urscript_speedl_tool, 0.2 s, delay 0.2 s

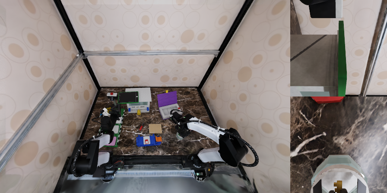R 291 827 324, 24 97 11, 44 -1 -90, 7. L -204 695 478, 23 0 97, -1 -100 0, 46. Camera 887, 0 76 64, 100 0 0

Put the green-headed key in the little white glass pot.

speedl(in_tool([-0.002, -0.001, 0.003, -0.01, 0.00, 0.00]), a=5) # right
rq_move(255) # right
speedl(in_tool([0.000, 0.000, 0.000, 0.00, 0.00, 0.00]), a=5) # left
rq_move(135) # left
